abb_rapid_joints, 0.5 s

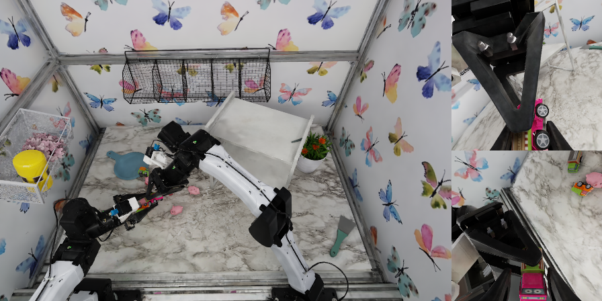R joints 51 127 139 -76 -39 18, 237 140 260, -27 67 -69, 55 -48 -68, 38. L joints -4 41 20 12 54 33, 230 156 240, 53 -84 -9, -78 -45 -44, 32. Camera -122 -61 893, 63 -1 -77, -1 -100 0
T_ROB_R: MoveAbsJ [51.1,126.6,138.6,-76.2,-39.2,17.9], vmax, fine, tool0;
T_ROB_R: g_MoveTo 37.8;
T_ROB_L: MoveAbsJ [-4.2,41.1,20.2,12.5,53.8,32.9], vmax, fine, tool0;
T_ROB_L: g_MoveTo 31.8;

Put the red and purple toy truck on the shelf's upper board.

T_ROB_R: MoveAbsJ [50.8,126.8,138.4,-76.1,-39.2,17.8], vmax, fine, tool0;
T_ROB_R: g_MoveTo 19.8;
T_ROB_L: MoveAbsJ [-4.2,41.1,20.2,12.4,53.7,32.9], vmax, fine, tool0;
T_ROB_L: g_MoveTo 28.2;
